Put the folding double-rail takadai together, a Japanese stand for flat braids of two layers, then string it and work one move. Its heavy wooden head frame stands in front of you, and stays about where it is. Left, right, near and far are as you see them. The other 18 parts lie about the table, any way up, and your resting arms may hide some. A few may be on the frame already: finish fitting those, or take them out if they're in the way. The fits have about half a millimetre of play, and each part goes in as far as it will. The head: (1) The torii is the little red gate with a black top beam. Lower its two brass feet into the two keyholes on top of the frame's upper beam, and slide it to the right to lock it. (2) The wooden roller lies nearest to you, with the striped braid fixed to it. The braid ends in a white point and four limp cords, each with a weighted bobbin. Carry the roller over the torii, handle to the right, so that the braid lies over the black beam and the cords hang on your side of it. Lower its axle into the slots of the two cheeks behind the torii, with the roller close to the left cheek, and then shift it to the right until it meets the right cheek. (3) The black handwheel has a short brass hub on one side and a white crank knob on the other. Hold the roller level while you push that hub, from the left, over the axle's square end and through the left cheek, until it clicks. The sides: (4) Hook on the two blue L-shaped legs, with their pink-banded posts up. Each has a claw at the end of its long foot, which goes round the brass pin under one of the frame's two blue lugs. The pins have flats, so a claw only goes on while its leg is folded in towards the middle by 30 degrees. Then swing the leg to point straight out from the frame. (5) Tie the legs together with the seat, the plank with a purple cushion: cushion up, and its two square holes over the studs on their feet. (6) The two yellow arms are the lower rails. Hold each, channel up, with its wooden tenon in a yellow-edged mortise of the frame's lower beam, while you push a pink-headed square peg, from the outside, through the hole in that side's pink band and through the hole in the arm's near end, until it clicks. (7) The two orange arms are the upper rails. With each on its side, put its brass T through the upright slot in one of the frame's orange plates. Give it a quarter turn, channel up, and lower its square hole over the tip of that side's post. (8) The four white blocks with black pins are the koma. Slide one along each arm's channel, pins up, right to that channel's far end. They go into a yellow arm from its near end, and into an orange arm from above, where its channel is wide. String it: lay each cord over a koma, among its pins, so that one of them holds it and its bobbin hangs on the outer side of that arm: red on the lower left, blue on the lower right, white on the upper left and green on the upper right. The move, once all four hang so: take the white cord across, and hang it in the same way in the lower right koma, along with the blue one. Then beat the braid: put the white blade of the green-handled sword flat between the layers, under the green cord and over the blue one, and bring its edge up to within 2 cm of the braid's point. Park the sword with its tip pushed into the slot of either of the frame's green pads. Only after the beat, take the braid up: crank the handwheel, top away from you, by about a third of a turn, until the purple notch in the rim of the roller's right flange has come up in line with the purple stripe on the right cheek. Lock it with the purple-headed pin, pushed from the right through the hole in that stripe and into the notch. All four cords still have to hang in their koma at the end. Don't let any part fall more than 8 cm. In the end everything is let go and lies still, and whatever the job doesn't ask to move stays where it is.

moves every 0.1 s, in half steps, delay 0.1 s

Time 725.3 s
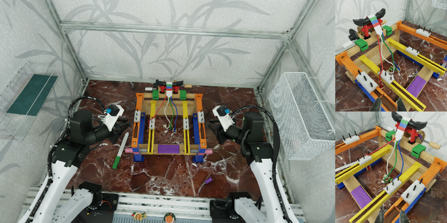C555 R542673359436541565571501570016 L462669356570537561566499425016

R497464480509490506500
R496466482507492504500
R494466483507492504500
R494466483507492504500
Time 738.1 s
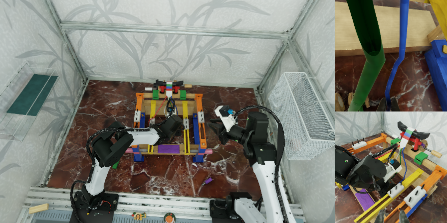C555 R542668356432537563568500573016 L513733392531565569595473482005

L490516501499500507500
L490516501499498507500
L490516501497498506500
L492516500497498506500
L492516500497498506500
L490516501497498506500
L490516501497498506500
L492516500497498506500
L492516500497498506500
L490516501497498506500
L490516501497498506500
L492516500497498506500
L492516500497498506500
L492516500497498506500
L490516501497498506500
L490516501497498506500
L490516499497498506500
L490516499497498506500
L490516499497498506500
L490516499497498506500
L490516499497500506500
L490516499497498506500
L490516499497498506500
L484502485497498506509
L479490470497500506500
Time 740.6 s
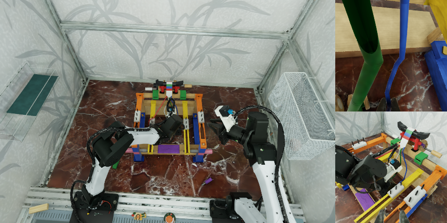C555 R542668356432537563568500573016 L513733393531565569595473482005

L472478458497500506500
L463466446497498506500
L466454444
L471446444
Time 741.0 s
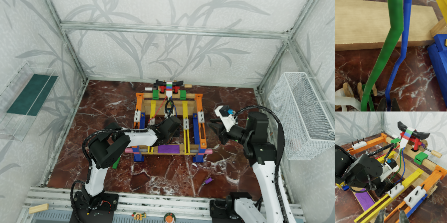C555 R542668356432537563568500573016 L510731388530567568595475482005

L472438449501498501500
L469436452503500503500
L474422469506504506500
L480412480507510507500
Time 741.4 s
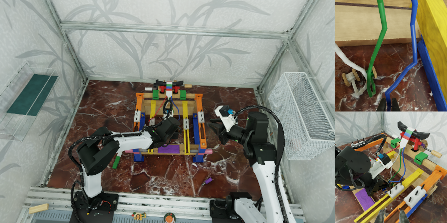C555 R542668356432537563568500573016 L508721382532565569595474480005

L486404492507516510500
L493392499510520510500
L501382499511524508500
L501382496511524508500
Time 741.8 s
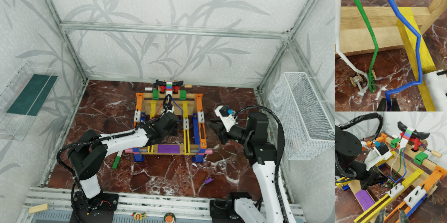C555 R542668356432537563568500573016 L509707382536563569593478472005

L518402476510528510500
L535420456511532511500
L549442439511534511500
L562454426511534511500
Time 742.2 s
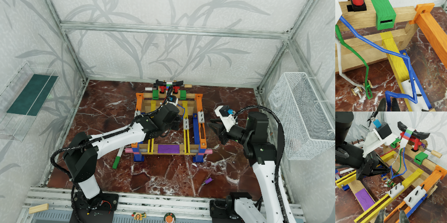C555 R542668356432537563568500573016 L513696380542561567590484459005

L545460443510526507500
L544464456511524506500
L544470464513526507500
L549478470516530507500
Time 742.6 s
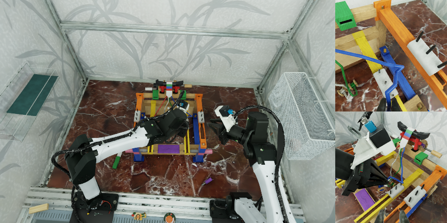C555 R542668356432537563568500573016 L521692372548560564584489447005

L558486473516534507500
L556502480514534508500
L555504487514532506500
L544508490513524501500
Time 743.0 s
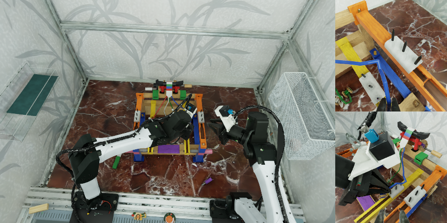C555 R542668356432537563568500573016 L528694369553560559576497435005

L531512491511518497500
L521520493508512494500
L513536493506508494500
L508544491504506496500
